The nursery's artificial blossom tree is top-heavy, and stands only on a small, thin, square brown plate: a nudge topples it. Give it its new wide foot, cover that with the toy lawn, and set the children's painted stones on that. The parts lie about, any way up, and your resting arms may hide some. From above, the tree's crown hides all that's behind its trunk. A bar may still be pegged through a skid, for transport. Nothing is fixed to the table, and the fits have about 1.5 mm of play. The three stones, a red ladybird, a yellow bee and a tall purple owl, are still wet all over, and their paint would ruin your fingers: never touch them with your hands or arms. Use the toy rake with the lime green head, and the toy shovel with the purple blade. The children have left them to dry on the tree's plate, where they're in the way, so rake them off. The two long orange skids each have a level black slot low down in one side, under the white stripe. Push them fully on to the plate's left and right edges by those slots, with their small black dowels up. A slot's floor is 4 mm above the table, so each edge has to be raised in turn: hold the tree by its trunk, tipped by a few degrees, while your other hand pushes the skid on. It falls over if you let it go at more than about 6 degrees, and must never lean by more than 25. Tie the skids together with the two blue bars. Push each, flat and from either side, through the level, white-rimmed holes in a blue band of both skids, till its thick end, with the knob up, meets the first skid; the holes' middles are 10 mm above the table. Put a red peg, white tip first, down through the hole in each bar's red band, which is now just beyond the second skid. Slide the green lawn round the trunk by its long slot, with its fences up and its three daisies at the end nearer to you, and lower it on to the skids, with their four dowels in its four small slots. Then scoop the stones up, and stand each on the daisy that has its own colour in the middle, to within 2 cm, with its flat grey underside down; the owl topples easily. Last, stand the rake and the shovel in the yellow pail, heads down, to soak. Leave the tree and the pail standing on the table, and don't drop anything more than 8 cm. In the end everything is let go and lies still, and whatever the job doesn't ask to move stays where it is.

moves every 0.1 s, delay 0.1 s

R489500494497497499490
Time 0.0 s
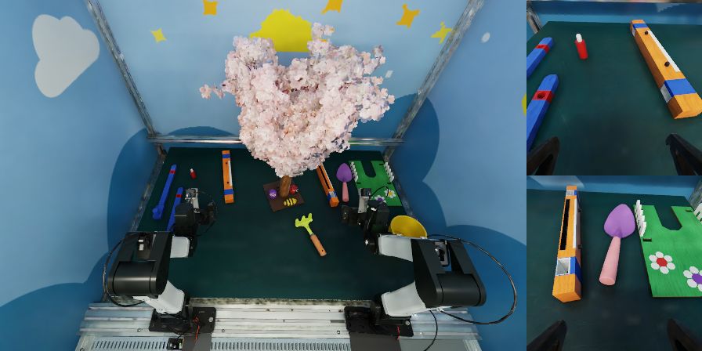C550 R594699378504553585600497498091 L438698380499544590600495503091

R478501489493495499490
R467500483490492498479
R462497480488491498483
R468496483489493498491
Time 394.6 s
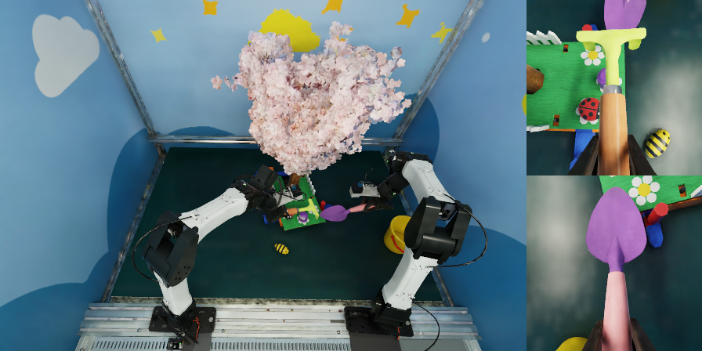C550 R594685366462592496502505600022 L522680360563576516525500403022

R496498459503494499490 L457494483498501502490
R495497471504494499490 L464501484496502503490
R487500477504493499490 L467509475495504505490
R480503481503493499490 L467516467493506507490
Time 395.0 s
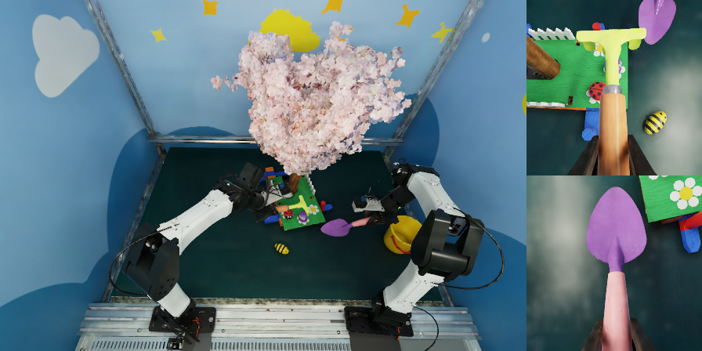C550 R593685353461592494498506600022 L512674358563575520527503404022

R476504481502493499490 L465519464493506508490
R467502488503493499490 L465516464493506507490
R462502495503495499490 L465517464494505507490
R456502498502496499490 L464519462493506508490
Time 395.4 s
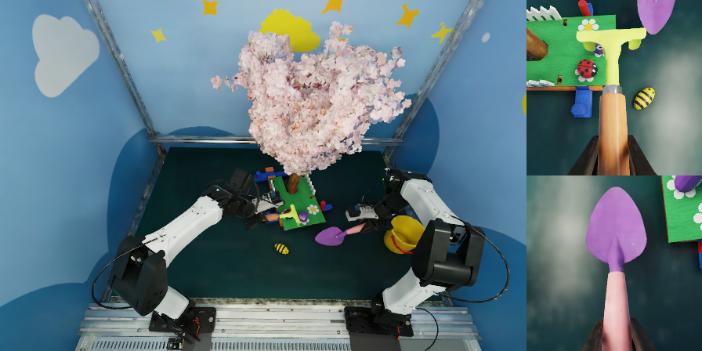C550 R585686347462592491490505599022 L503676350559579516523503403022

R468501500 L473517470493505507490
R473504503 L472517469493505507490
R475507504502503500490 L469519467493505508490
R474509504502502500490 L465520463493504509490
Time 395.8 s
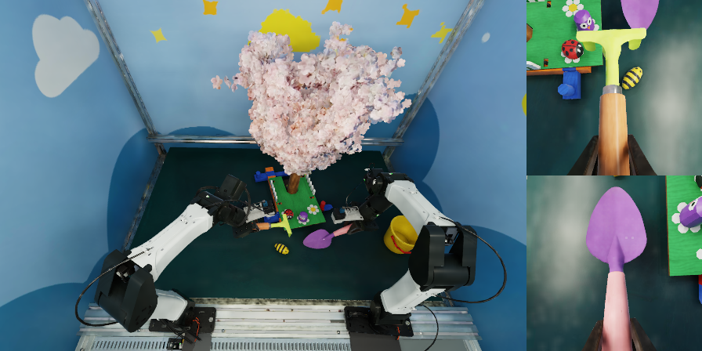C550 R574688347463592490485505599022 L496677343556582513519503402022

R479506504 L473516471494503507490
R485510504 L478519475494503507490
R488515503501503500490 L481524478493503507490
R488519501 L481527478493503507490
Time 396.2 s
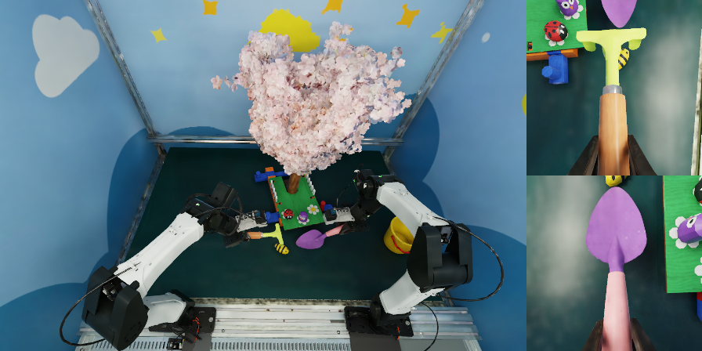C550 R569690347463592491484504599022 L489679336553584511516503401022

R489515502 L484522482494502506490
R493510503 L490520488495501504490
R495506503 L494519492496500504490
R496505502 L496521493496500503490
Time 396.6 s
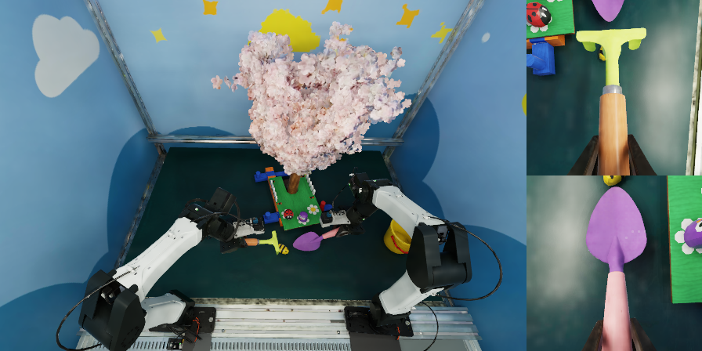C550 R566693347463593491485503599022 L487683332550586509515501401022

R496505501 L498520495496500503490
R497505500 L499519495496500502490
R497504500 L500519495496500502490
R497504499 L499520495495500503490
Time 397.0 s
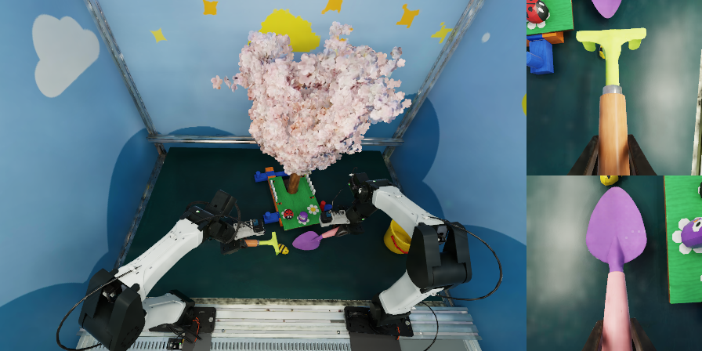C550 R566694347463593492486503599022 L487685333550586510515503401022

R498503500 L498518494494500503490
R499502500 L497516494494499503490
L497515493494499503490
L496514492494500503490
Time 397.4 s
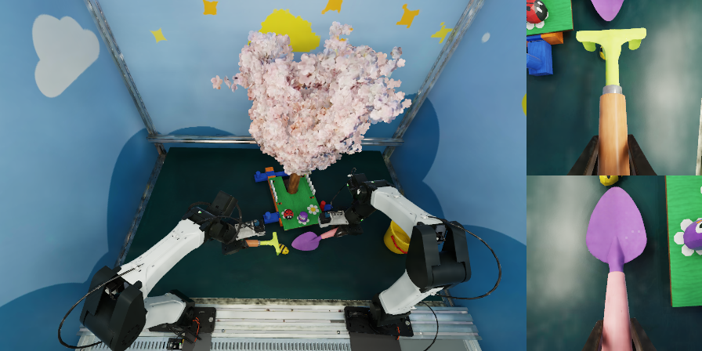C550 R566695347463593492486503599022 L488686333550586510515503401022

L496514492494500503490
L495515492494500503490
L496513493495500503490
L497508495496500502490
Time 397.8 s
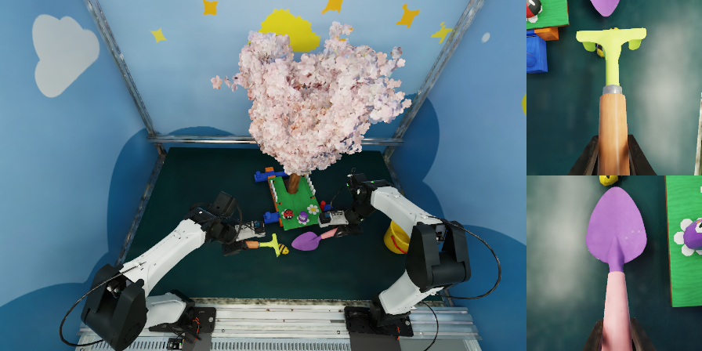C550 R566695347463593492486503599022 L487689332549587508515500401022

L498503497
L499501498
L499500498
hold
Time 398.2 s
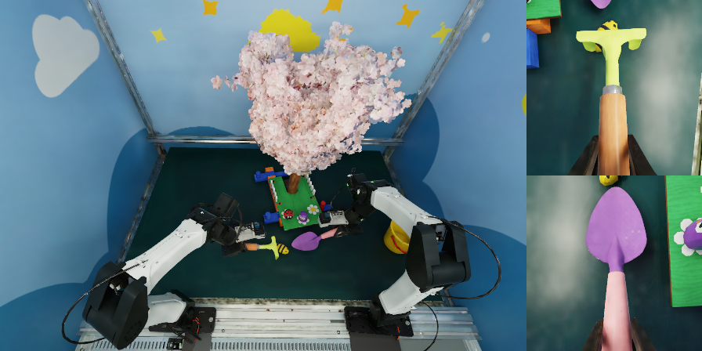C550 R566695347463593492486503599022 L487690331548588506515498401022

hold
hold
hold
hold
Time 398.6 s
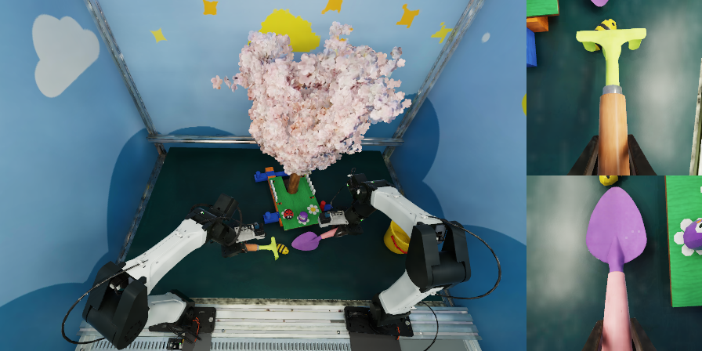C550 R566695347463593492486503599022 L487690331547588505515498401022

R499503500 L501504501
R499507500 L502509501501500499490
R498511499 L502513501
R498513499501499500490 L503516501502499498490
R497514499 L505514503503499497490
R497513501 L506514504503499497490
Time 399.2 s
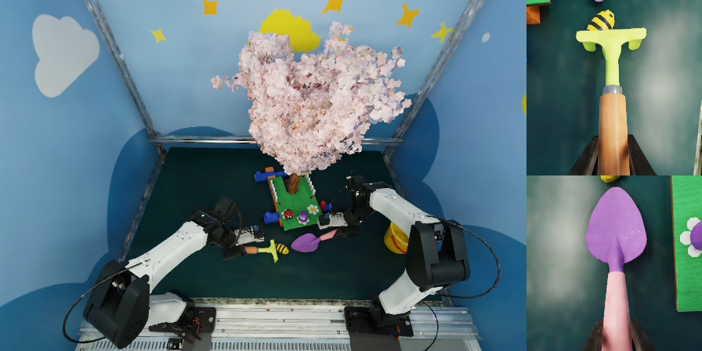C550 R565697347463593491486504599022 L486695330547588505515497401022

R498509502 L506507505503500497490
R499506502 L506503505503500497490
R499503501 L505500504
R500503500 L504500502
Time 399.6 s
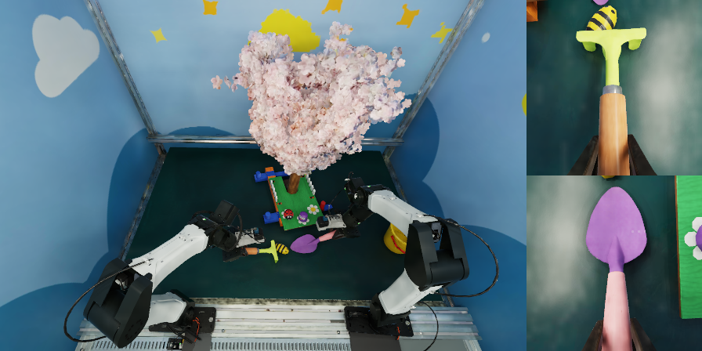C550 R565699347463593492485502599022 L487697331548587506516498401022

R500502499 L508500502
R500502499 L511500502
R500502499 L514500503
L514499504
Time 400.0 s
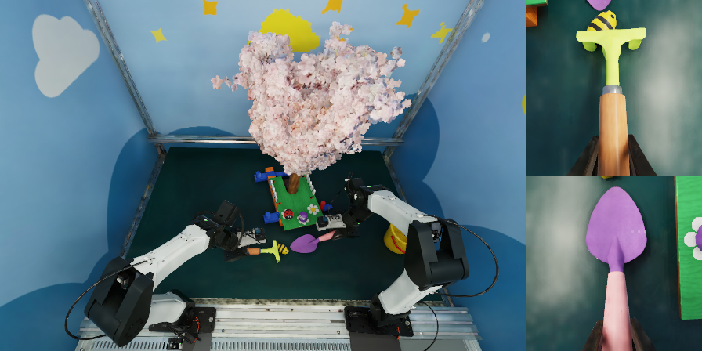C550 R564700347463592492485502599022 L489698331549587506515499401022

L515498506
L515497507
L514497507
L514497508
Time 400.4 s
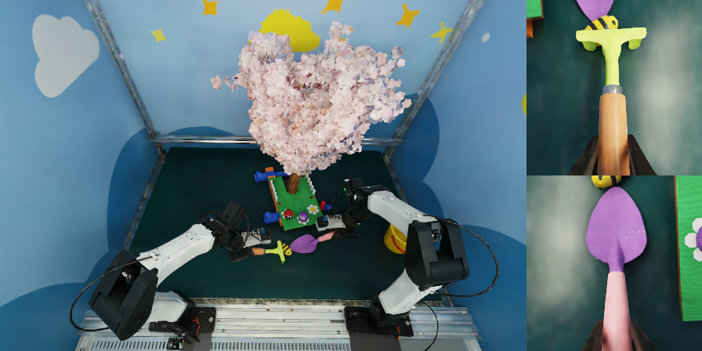C550 R564700347462592492485502599022 L493698331550586505514498401022

L514496508
L514496508
L514495508
L515495508
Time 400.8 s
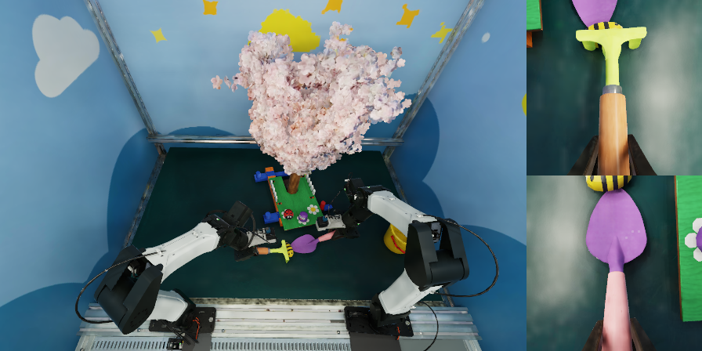C550 R564700347462592492485502599022 L497698331550587505514497401022

L515495509
L516494509
L516494509
L516494509
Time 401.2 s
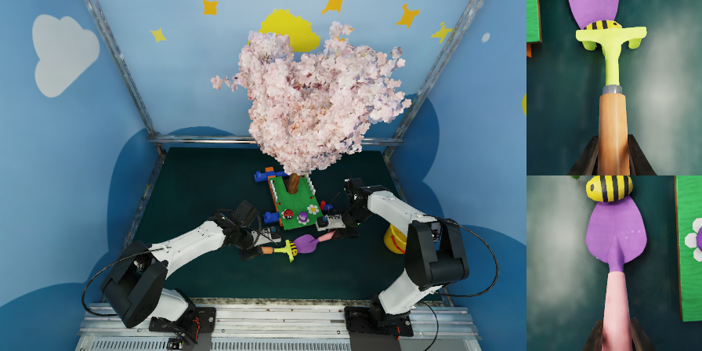C550 R564700347462592492485502599022 L501698332549587504514497401022

L512494509503499499490
L511494509503499499490
L511494509503499499490
L513494509503499499490
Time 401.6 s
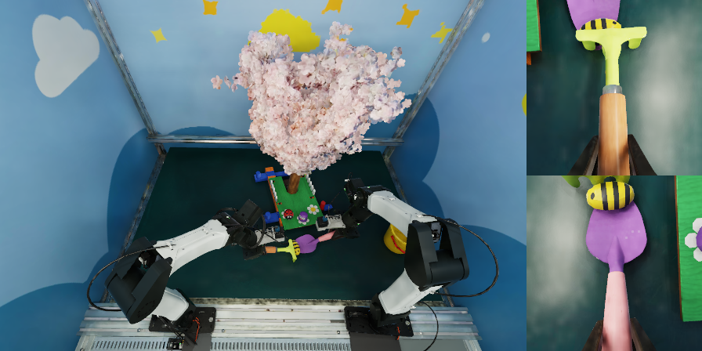C550 R564700347462592492485502599022 L503698332549587504515497401022

L514494508503499499490
L515494507503500499490
L515494506
L514495505502500498490
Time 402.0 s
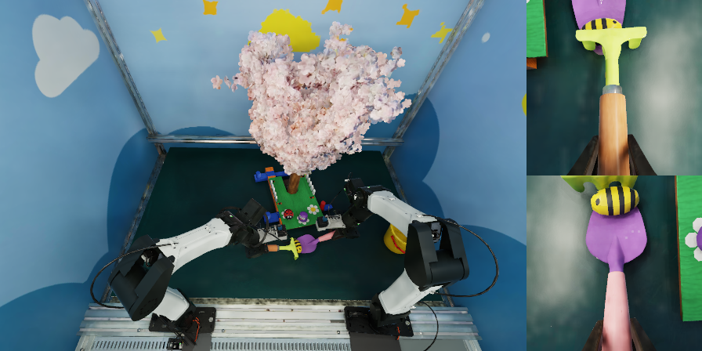C550 R564700347462592492485502599022 L505697333548588506516498401022

L513495505502501497490
L513496506503501497490
L513496506503501497490
L513496506503501497490
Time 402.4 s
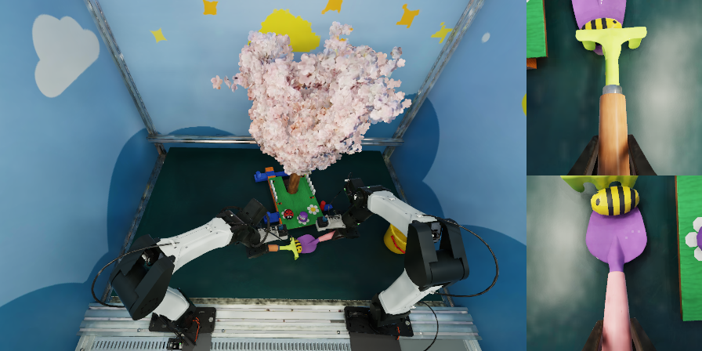C550 R564700347463592492485502599022 L505697333547588506517498401022

L513496506503501497490
L512496506503501497490
L512496506503501497490
R501501500500500501490 L504493504503501497490
R501501500499500502490 L496490503503501497490
R502502500499500503490 L485481501503501497490
R502503500499500504490 L475472498502502497490
R501502500499500506490 L467466495502502497490
R501501500499499507490 L465465491500503498490
R500500501499499506490 L474472490500503499490
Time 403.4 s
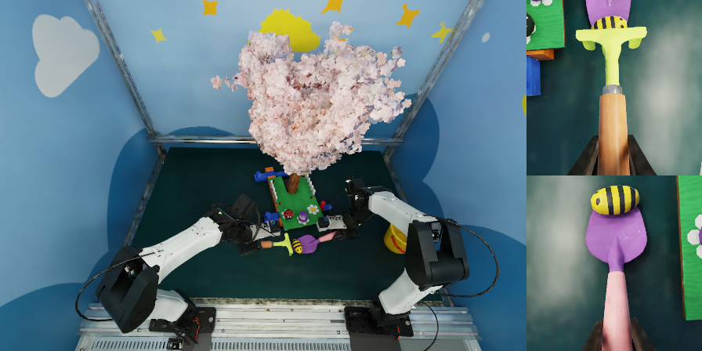C550 R565701346461592492486502599022 L498690334549587508518499402022

R499495501499499508490 L473473492500501499490
R498491501498499510490 L470473495501499498490
R498489501498500511490 L471474498501498497490
R495476501498499511490 L474480505504493495490
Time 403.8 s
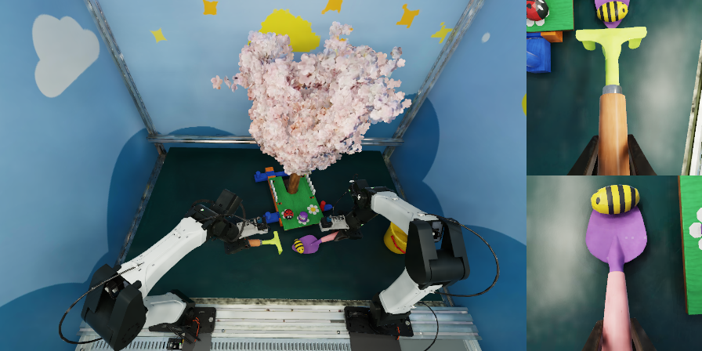C550 R567701346460591491486503599022 L488683333548587509521499402022

R493462502499499511490 L476488510505488494490
R493452504500500511490 L475495515506482493490
R495448501500502510490 L474499518506479492490
R501451499499509509490 L476499522507478491490
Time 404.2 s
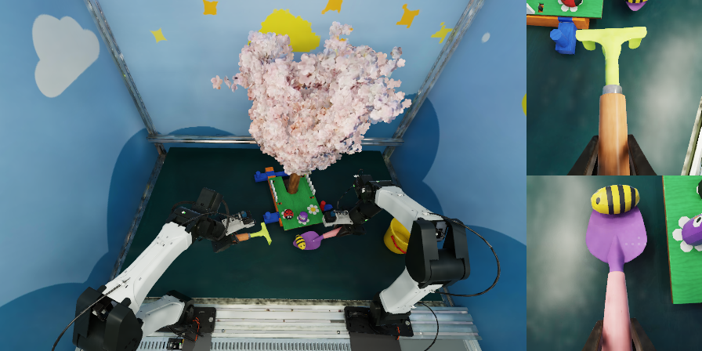C550 R568694348456589491485503599022 L479681335549585520535501406022

R507454500500515509490 L477497526508477491490
R512460502500521508490 L477496527509476491490
R514466504500525508490 L477496528510476491490
R514473507501526507490 L475495529510475491490
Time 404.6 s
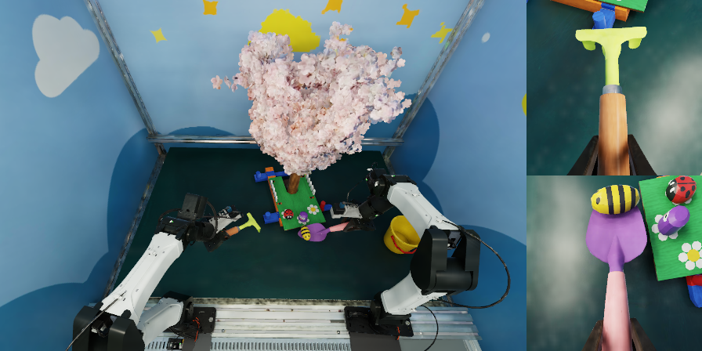C550 R573685348454589497499503600022 L470683341548581535557502418022

R514478509501527507490 L473495531510475492490
R514485509501527507490 L472494532511474492490
R515491510502527507490 L471494532511474493490
R516498512503527507490 L470494531512473494490
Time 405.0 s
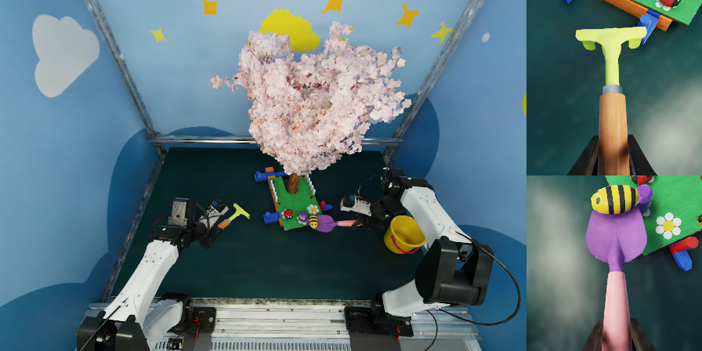C550 R580681349455589508525504597022 L462685347543575550576500435022

R517502515505527506490 L468492532512473494490
R510499515506520506490 L476490526511480496490
R509501517506517505490 L479488524511483497490
R508501518507516504490 L482489521510485497490
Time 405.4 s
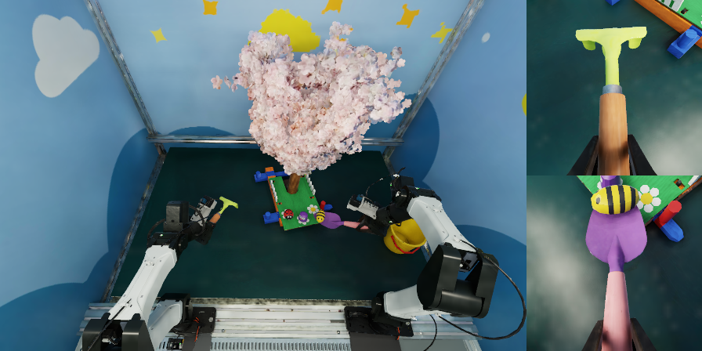C550 R585685349457588517547506588022 L455687353534571562588498453022

R507501516506513503490 L483491518508487498490
R504500515506510501490 L486491514507490499490
R501499516506506500490 L491491512506494500490
R499500514505504500490 L493492509505496501490
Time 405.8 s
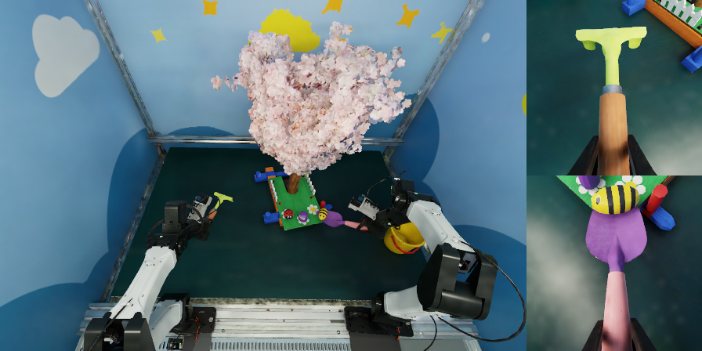C550 R587689350459589522557506582022 L453686356530567567592497461022

R498500513505503500490 L493493508505497501490
R496500512504502500490 L493494507505497501490
R495500512502501499490 L493494507505497501490
R494500513501501497490 L495494506504497501490
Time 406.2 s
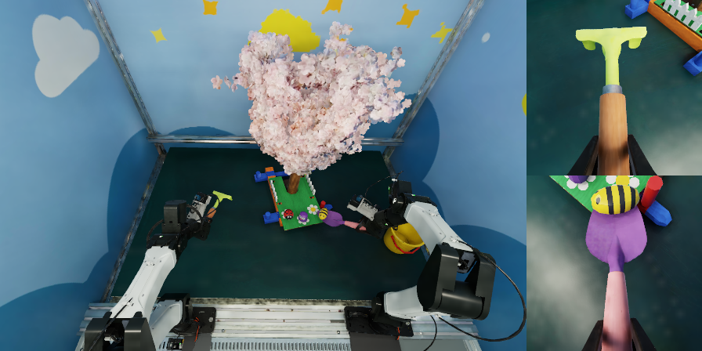C550 R587691351462590523559504581022 L452686357529566569593498462022

R495499513 L497495504503498501490
R497496513 L498496502
R499493513504502500490 L500498501
R499492513504501501490
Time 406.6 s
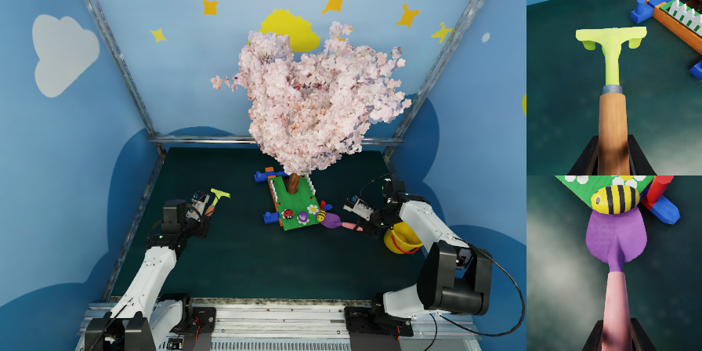C550 R586693351465592520559505581022 L451685359527565571593500464022

R500492513504501501490
R500493512504501501490
R499493511504501501490
R499494508503500501490
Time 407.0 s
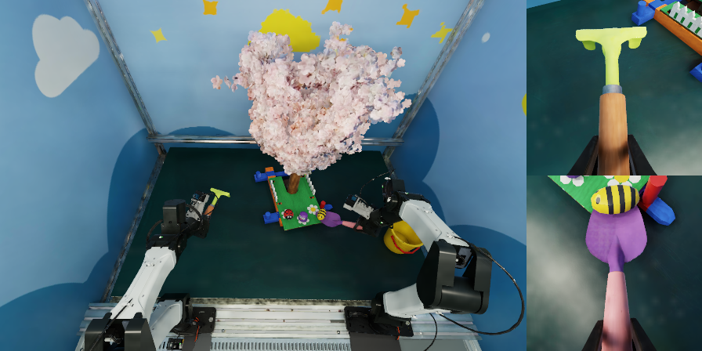C550 R586693353466592521560504580022 L451684359527564572594500465022

R498495505
R498497503
R498499500
R498500500
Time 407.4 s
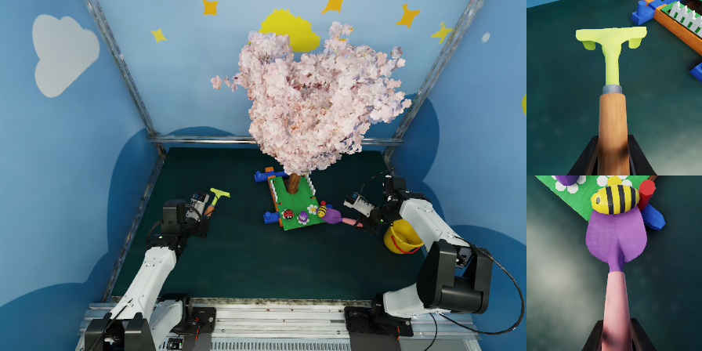C550 R586692355466591523560502580022 L451684359527564572594500465022

R498500500
R498500499
R498499500
R498499500
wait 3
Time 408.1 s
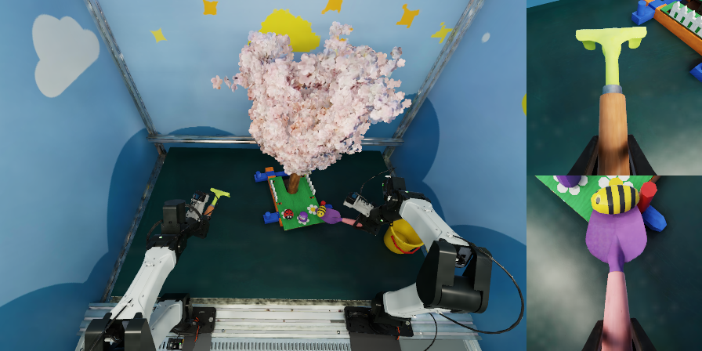C550 R586692355465591523560503580022 L451684359527564572594500465022

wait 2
R499499501499500498490
R497499501497500496490
R497498502495500494490
R499500500494502492490
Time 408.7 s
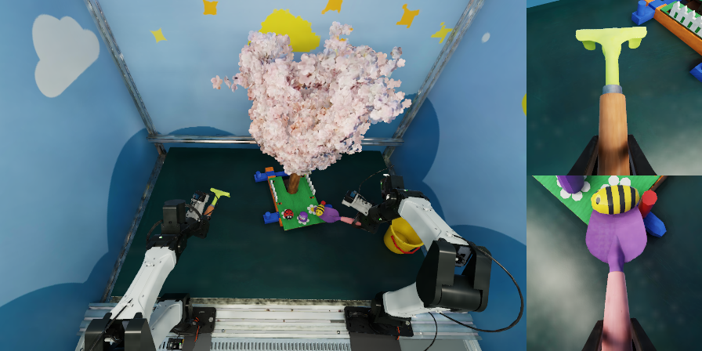C550 R584690356465591523558502581022 L451684359527564572594500465022

R502501499493503490490
R503502497492503490490
R504500498492503490490
R505499497492504490490
